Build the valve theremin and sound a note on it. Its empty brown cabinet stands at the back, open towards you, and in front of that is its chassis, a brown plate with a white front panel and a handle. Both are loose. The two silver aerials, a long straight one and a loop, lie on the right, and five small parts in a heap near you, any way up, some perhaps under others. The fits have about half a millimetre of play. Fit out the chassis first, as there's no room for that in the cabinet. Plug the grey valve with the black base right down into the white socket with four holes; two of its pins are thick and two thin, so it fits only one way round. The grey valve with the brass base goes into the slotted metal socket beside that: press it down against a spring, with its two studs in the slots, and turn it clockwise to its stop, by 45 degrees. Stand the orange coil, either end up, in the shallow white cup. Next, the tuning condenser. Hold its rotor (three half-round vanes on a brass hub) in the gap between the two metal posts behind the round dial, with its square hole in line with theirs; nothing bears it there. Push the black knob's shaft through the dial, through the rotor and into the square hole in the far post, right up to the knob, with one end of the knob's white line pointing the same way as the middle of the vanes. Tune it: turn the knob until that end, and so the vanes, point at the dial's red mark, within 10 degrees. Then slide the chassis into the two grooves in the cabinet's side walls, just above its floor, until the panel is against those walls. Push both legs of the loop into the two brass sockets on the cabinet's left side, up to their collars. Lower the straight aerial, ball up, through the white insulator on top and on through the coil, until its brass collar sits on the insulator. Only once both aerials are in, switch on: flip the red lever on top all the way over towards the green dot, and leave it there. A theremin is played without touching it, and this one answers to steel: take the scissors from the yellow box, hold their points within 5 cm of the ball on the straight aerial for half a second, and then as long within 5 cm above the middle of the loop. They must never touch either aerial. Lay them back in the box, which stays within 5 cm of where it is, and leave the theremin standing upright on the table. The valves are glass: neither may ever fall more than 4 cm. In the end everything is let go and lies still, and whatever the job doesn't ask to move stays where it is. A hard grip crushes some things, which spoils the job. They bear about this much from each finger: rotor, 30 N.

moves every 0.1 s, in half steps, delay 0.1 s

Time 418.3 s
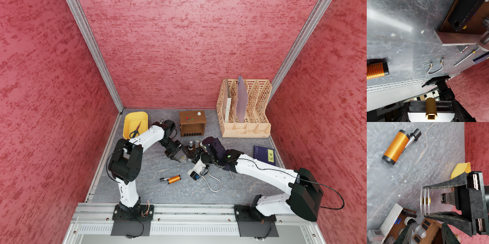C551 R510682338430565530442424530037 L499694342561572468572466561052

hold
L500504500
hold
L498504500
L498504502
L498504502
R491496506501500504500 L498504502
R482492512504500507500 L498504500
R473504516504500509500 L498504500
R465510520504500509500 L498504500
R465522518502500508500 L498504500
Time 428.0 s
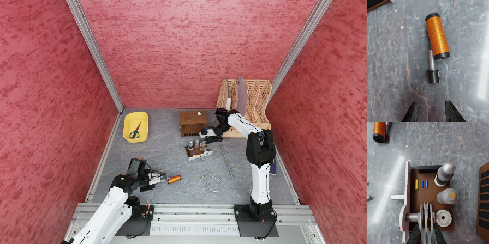C551 R536698374440579485473497596015 L462706319539586533517529406036

hold
hold
hold
hold
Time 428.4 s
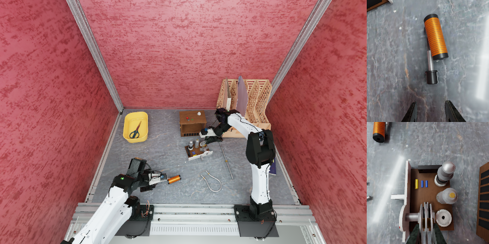C551 R536698374440579485473497596015 L462706319539586532517528405036

hold
hold
L504498518508494498500
L507496533513488495500
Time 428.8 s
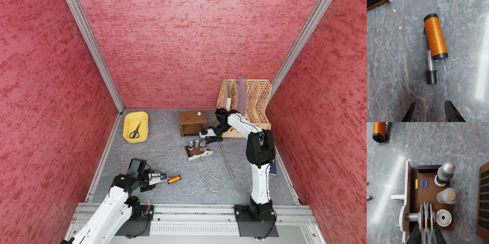C551 R536698374440579485473497596015 L462706319539586532517527405036

L512508538513488495500
L516520536512490498500
L518530529508492500500
L520532527508494500500
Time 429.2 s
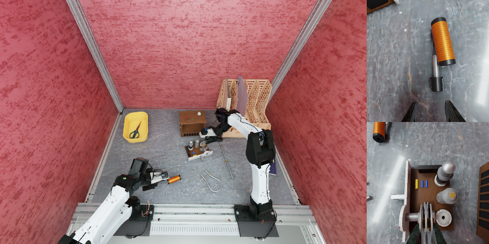C551 R536698374440579485473497596015 L464708321540585535521528406036

L517530523506494501500
L514530519506496501500
L510526516507496503500
L507524515505498503500
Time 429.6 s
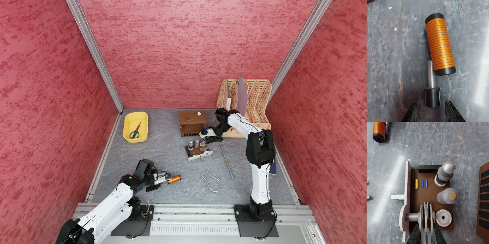C551 R536698374440579485473497596015 L467714322539586533521526406036

L503516514
L500512510505498503500
L498506509507498503500
L498502511507498503500
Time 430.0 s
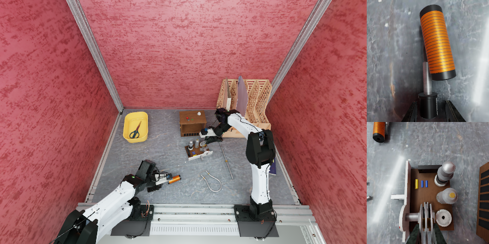C551 R536698374440579485473497596015 L467718322538587531521524405036

L498502509507498503491
L498502509505500503491
L497502507505500503482
L497502507504500501482
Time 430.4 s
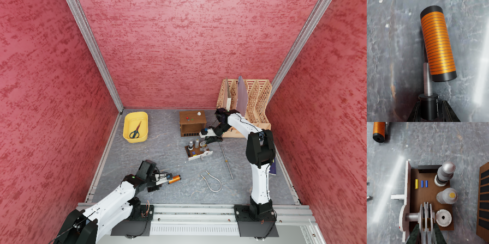C551 R536698374440579485473497596015 L468718322538587531521525405025

L497500507506500501485
L497502505504500501487
L496502503502500502491
L496502501500500502491
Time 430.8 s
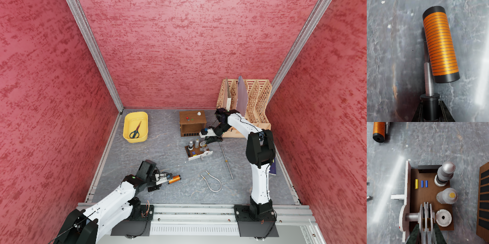C551 R536698374440579486473497596015 L468718323538586533521526406020

L498502500500500502491
L498502498
hold
hold
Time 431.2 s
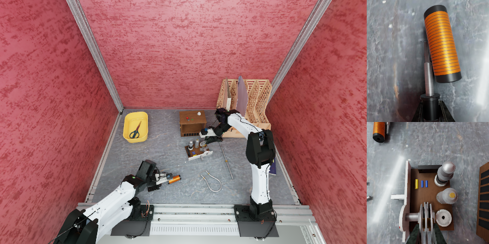C551 R536698374440579486473497596015 L468718323538586533521527406020

hold
L499502496498504502490
L499502494496506503490
L490500492489504504490
L483498489483498506490
L486468511483480497490
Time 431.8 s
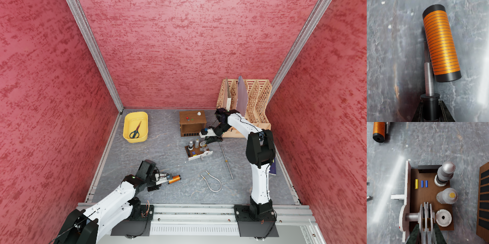C551 R536698374440579486473497596015 L467718323538587533520527406020

L492440530486462491490
L524404558496440470490
L556374584509424453490
L598376580508414431490
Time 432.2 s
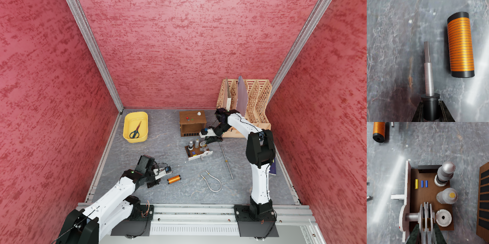C551 R536698374440579486473497596015 L466711327535587534537521410020

L630384573505410415490
L649414557495406407490
L657432549485402401490
L658452541480398402490
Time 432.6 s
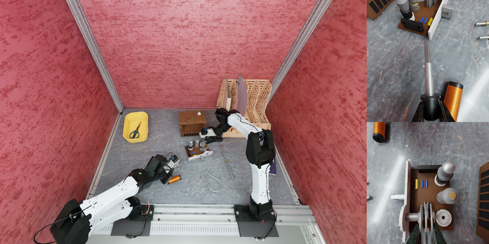C551 R536698374440579486473497596015 L485703330544576547569504428020

L655466537476394403490
L655466537476392405490
L657468537478392406490
L660474534481398410490
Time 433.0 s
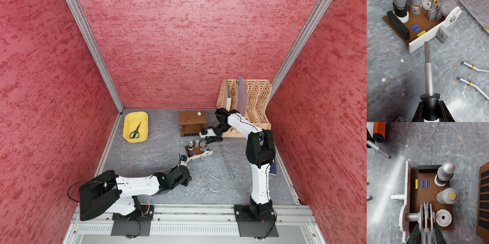C551 R536698374440579486473497596015 L507710328543572555590473465020

L663484529482404416490
L656498525487420427490
L650510522489436439490
L611510524495456456490
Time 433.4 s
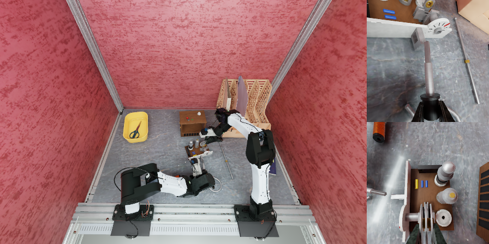C551 R536698374440579486473497596015 L534714328540564565583444504019

L578510529497470468490
L534498534500478480490
L512490538503484487490
L503488536504488491490
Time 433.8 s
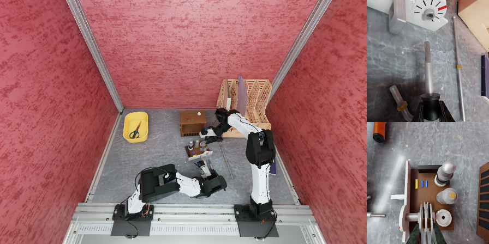C551 R536698374440579486473497596015 L545717330539562568574435516019

L501488535505488493490
L505488525505490493490
L508490517505492493490
L509490514503494493490
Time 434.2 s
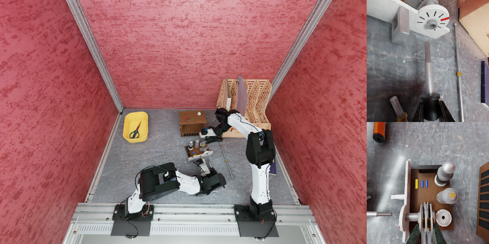C551 R536698374440579486473497596015 L544717332538561569573434518019

L509490514503494495490
L509492514503494495490
L509492514503494495490
L509492512503496495490
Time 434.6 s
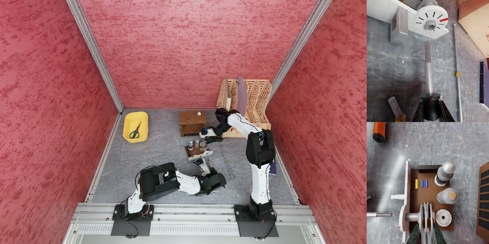C551 R536698374440579486473497596015 L545717333538561570572433518019

L504496509
L503498504
hold
hold
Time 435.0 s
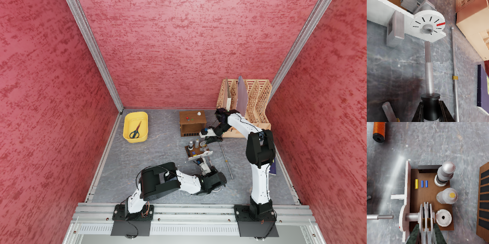C551 R536698374440579486473497596015 L546716334538559571571432519019

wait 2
L502500500
L500500502
L501498504
L500500508
L499498513
L499498516
L499500515
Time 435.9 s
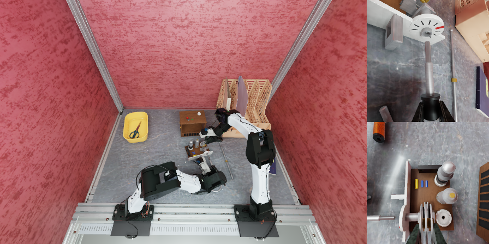C551 R536698374440579486473497596015 L546716336537558572570431520019

L499500515
L498504511498502502490
L498504509
L499504506
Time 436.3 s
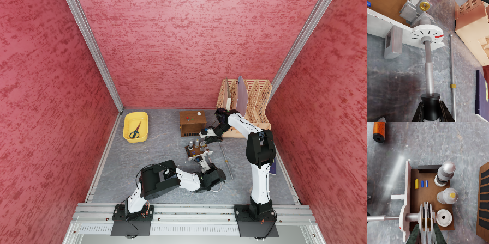C551 R536698374440579486473497596015 L545715338537558573570431520019

L497504507
L497504507
L497504505
L497504505
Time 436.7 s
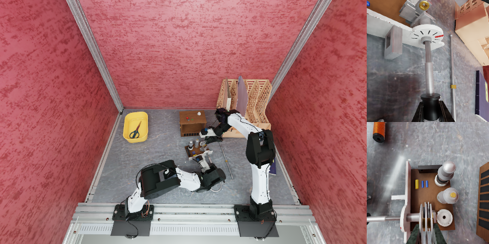C551 R536698374440579486473497596015 L545715339537558573569431520019

L497506505
L498504502
L498504500
hold
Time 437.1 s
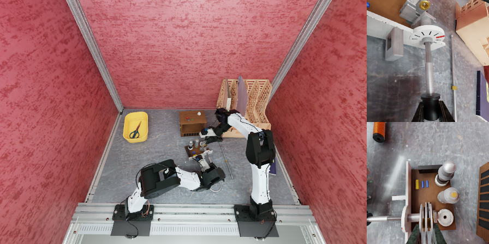C551 R536698374440579486473497596015 L545715339537559572570431520019

L501502496
L501502496
L501502496
L501502496
L501502496
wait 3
L498504500
L496504501498496500490
L501502504
L508502507
L507498515
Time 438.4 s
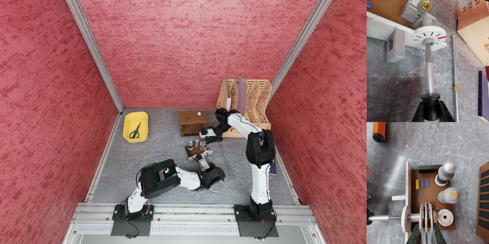C551 R536698374440579486473497596015 L545716340536559572571432520019

L504496520499498496490
L497496525
L494496532
L492498532
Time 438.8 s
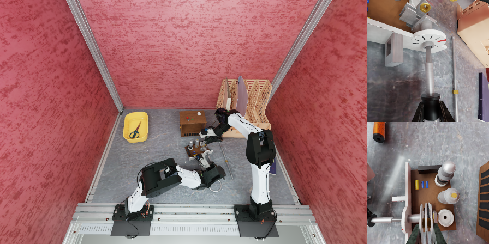C551 R536698374440579486473497596015 L545716342536560572571432521019

L492498530502498498490
L495498524
L495500517
L498500511
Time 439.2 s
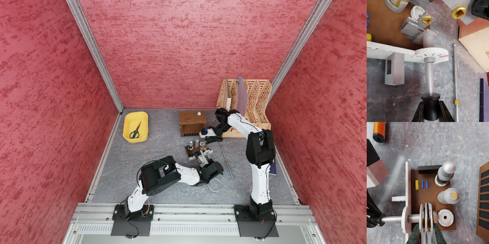C551 R536698374440579486473497596015 L543716346535559573570432522019

L498500509
L497500507
L497500507
L497500507
L497500507
L497500507
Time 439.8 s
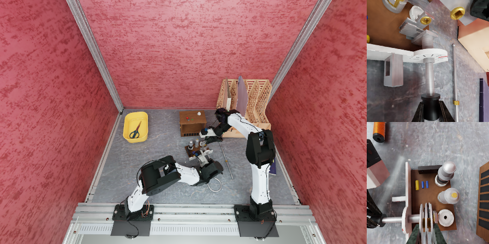C551 R536698374440579486473497596015 L543716347535559572570432521019

L497500505
hold
hold
hold
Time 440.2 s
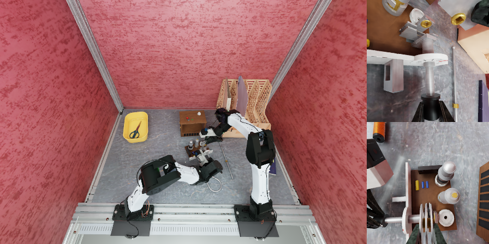C551 R536698374440579486473497596015 L543716348535559573569431522019

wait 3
L498502498498498500490
L496504501498494500490
L498502502498494500490
L501502504498492500490
L501500506498492500490
L502500508498492500490
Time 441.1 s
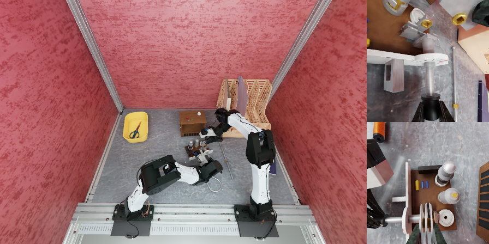C551 R536698374440579486473497596015 L543716348535559573569431522019

L499500506500494500518
L501500506500496500518
L501500504500496500513
L501500504
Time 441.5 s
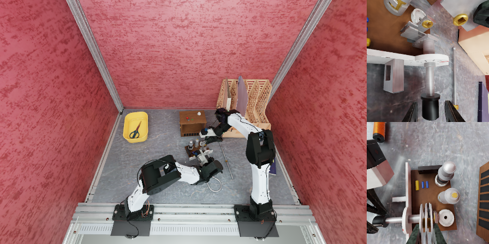C551 R536698374440579486473497596015 L543716348535559573569431523035

hold
L501498504
L501496504
L501496504
